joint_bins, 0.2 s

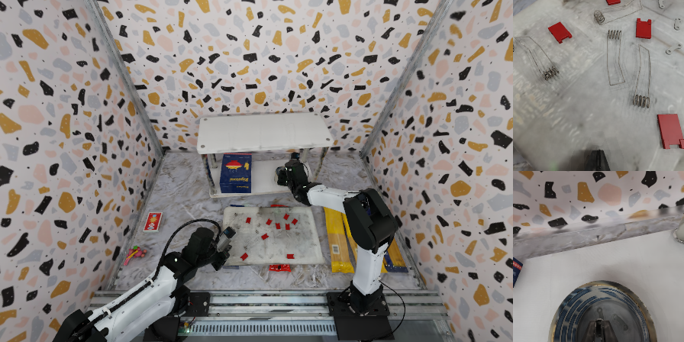R joints 28 113 70 11 17 25, 501 -92 127, 86 12 -50, 1 -98 -21, 6. L joints -32 43 10 -12 11 12, 180 148 59, 48 -55 -69, -75 -66 0, 0. Camera -127 57 864, 65 -2 -76, -1 -100 1

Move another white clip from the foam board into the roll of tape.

128 141 157 86 130 118 2 127 128 128 129 127 127 0
